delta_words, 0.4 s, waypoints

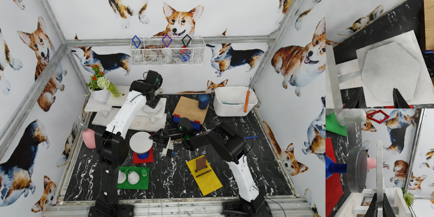R -69 755 443, -98 0 -18, 1 -100 -4, 7. L -81 650 612, -6 82 57, 87 33 -38, 44. Camera 884, -1 76 65, 100 1 0

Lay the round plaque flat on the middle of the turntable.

R left 1 down 29 near 3 tipnear 2 ccw 1 tipright 2 close 7 L tipaway 0
